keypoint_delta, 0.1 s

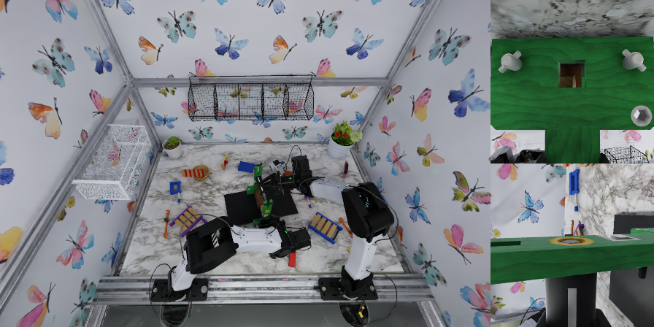R 68 744 482, -96 28 4, 28 96 6, 28. L 85 794 361, -18 51 84, -98 -1 -20, 32. Camera 881, 0 78 63, 100 0 0

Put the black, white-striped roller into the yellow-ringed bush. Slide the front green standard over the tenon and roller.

R500500500508527501492474498 L503480502531497508469495496
